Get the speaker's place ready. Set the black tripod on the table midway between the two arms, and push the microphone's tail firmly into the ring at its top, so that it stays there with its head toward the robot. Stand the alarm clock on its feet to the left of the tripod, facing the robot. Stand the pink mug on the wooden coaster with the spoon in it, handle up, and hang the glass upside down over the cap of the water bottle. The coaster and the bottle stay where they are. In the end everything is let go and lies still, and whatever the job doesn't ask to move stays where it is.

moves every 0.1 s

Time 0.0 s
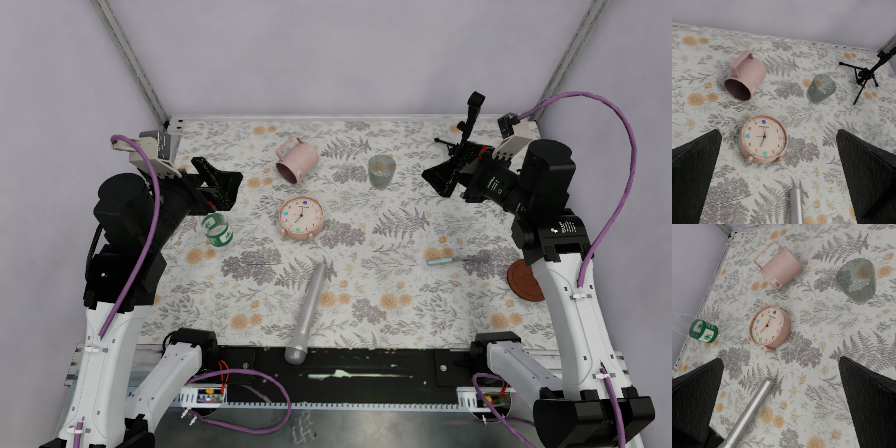C560 R547654367448527581578553533085 L445645363532515594590463475085

R496512509496501495460
R493524517492502490460
R492528520490502488460
R491528522490503485485
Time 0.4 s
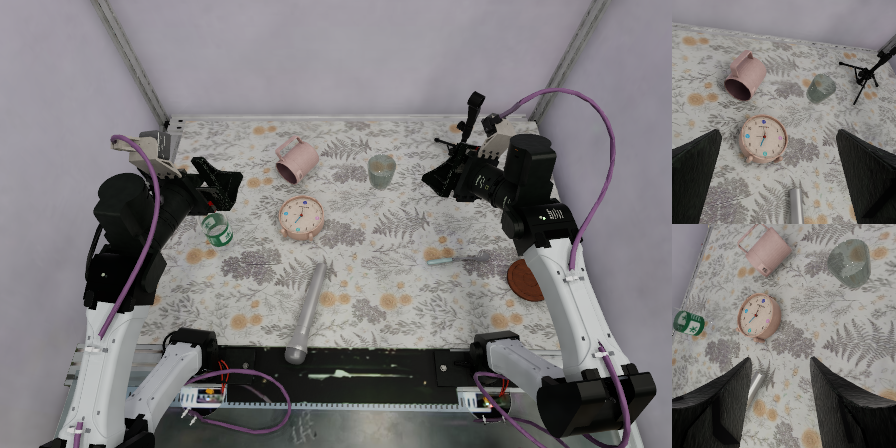C560 R545661370449536578580552529042 L445645363532515594590463475085

R493526524491504484490
R494515520495503485500
R494516522495503485500
R494521524493504484500
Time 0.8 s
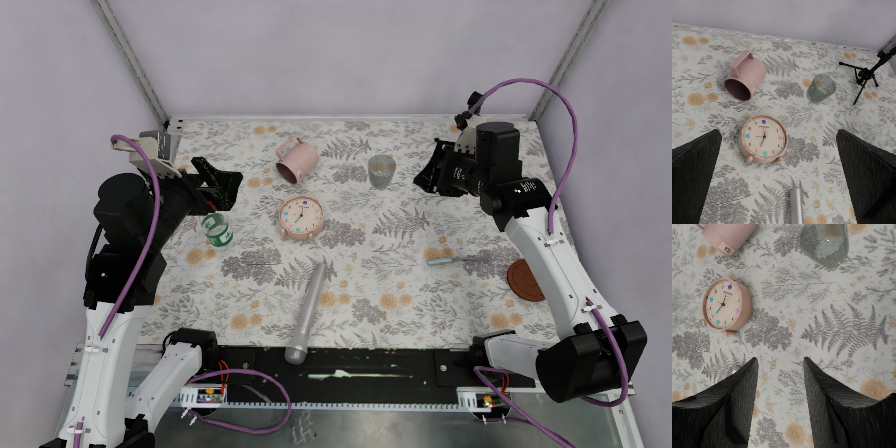C560 R542673378458555572588543519032 L445645363532515594590463475085

R494519522494503485500
R493522523493503484500
R494523523492504483500
R494517521494503485500
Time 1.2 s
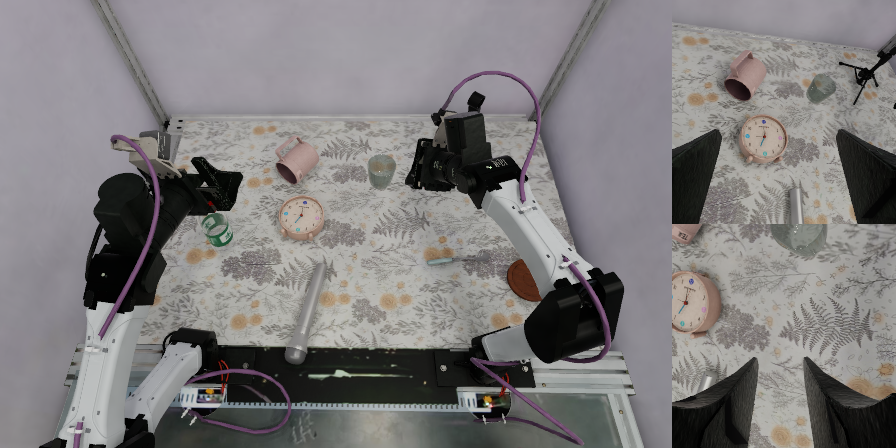C560 R539683385468568566594531513032 L445645363532515594590463475085

R493522522493503484500
R494525522491503484500
R493519521493503485500
R492523522492502484500
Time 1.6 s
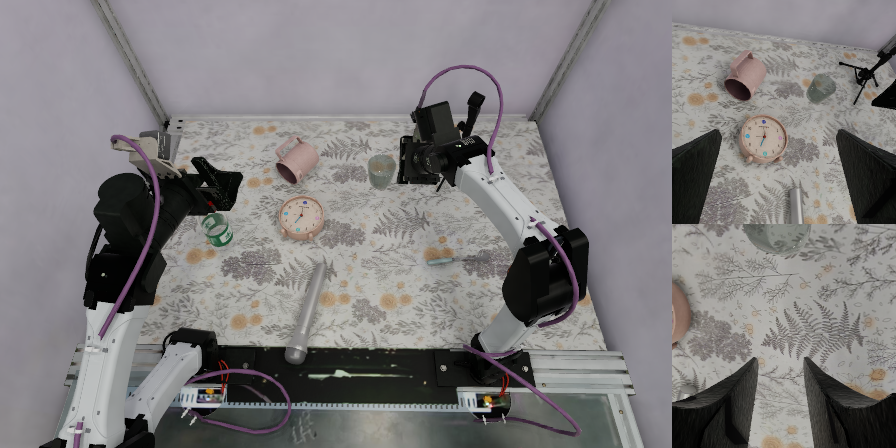C560 R537693392480579558598519508032 L445645363532515594590463475085

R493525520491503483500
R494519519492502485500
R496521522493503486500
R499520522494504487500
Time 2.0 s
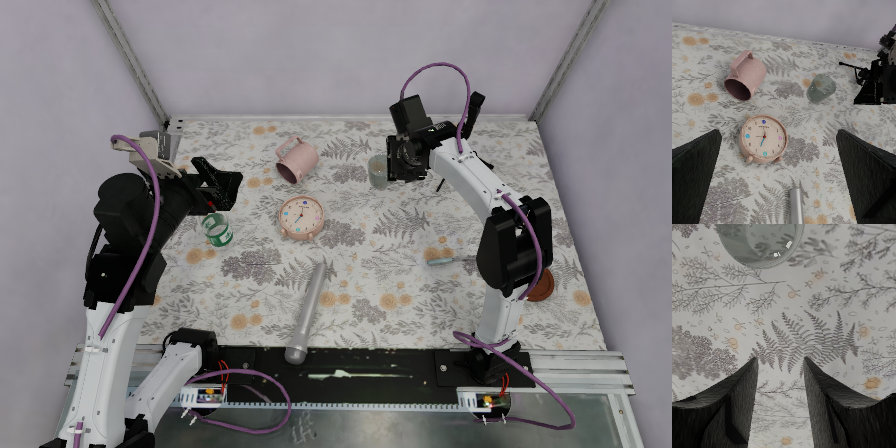C560 R535702399492586550600507504032 L445645363532515594590463475085

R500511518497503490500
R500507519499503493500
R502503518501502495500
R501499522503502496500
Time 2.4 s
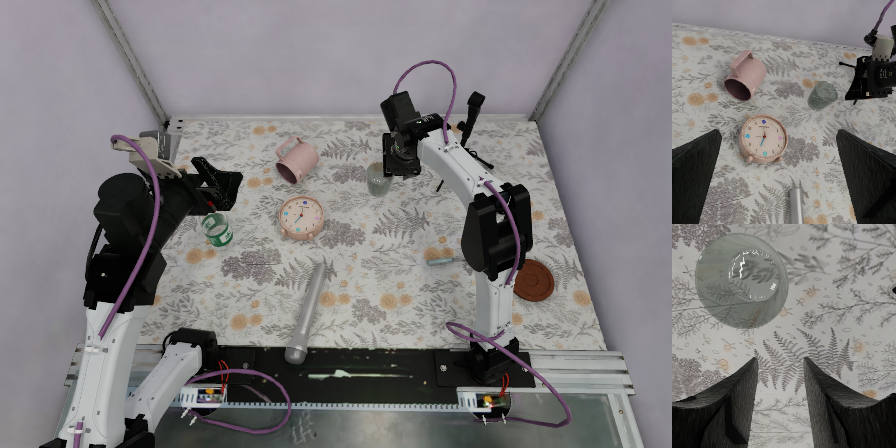C560 R534706405497588547600502502032 L445645363532515594590463475085

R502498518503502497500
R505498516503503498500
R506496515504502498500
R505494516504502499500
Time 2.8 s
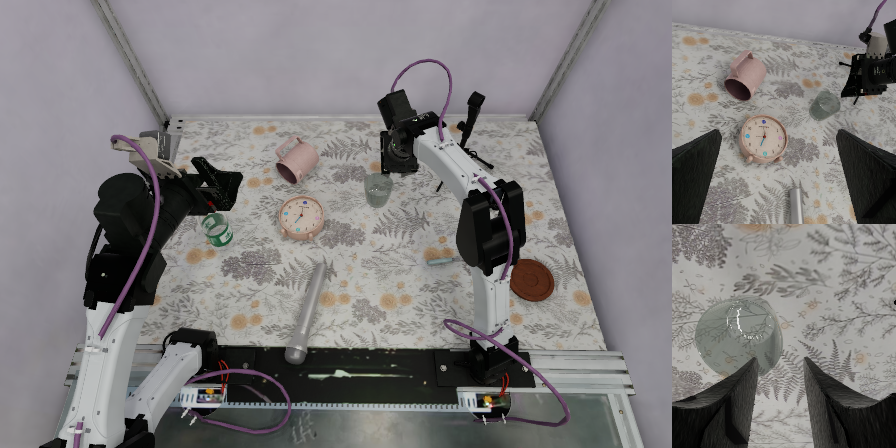C560 R534708408498588548600501502032 L445645363532515594590463475085

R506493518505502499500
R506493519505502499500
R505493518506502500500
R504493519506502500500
